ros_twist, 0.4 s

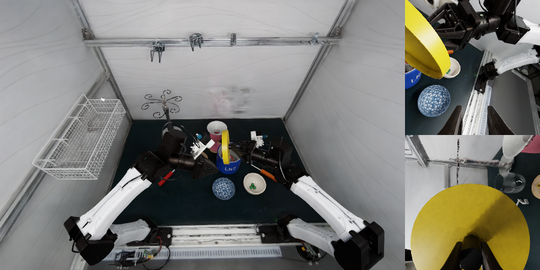R 284 -78 305, 53 83 -18, -1 -21 -98, 23. L 164 21 343, 3 -90 -44, -83 -27 49, 29. Camera -131 64 888, 64 -1 -77, -2 -100 0

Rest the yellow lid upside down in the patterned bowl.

right_twist: {linear: {x: -0.057, y: -0.008, z: 0.022}, angular: {x: 0.33, y: 0.07, z: 0.15}}
right_gripper: {position: 0.013}
left_twist: {linear: {x: 0.036, y: -0.001, z: 0.057}, angular: {x: -0.39, y: 0.10, z: 0.01}}
left_gripper: {position: 0.030}
